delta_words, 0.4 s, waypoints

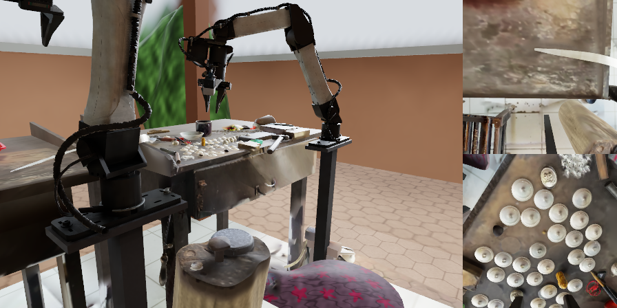R -62 95 1013, -12 99 -10, -99 -11 10, 27. L -409 -76 627, -33 90 29, 68 1 74, 94. Camera 407, 0 23 97, 100 0 0

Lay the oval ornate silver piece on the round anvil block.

R left 27 down 47 near 52 tipaway 2 ccw 19 tipright 6 close 1
